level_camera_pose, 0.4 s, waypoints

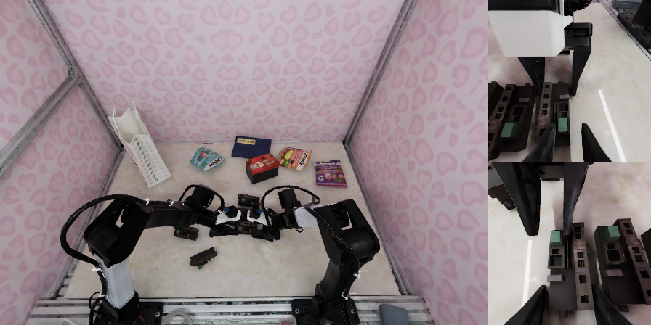R 35 866 395, -76 64 5, 8 2 100, 52. L -38 836 384, 84 53 -10, -11 -3 -99, 31. Camera 880, -1 76 65, 100 1 0
R509717349424564505508502600052 L490709346584553490489497401031

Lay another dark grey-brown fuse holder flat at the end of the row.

R507698347425566502507505600052 L462698360581554524529499404032
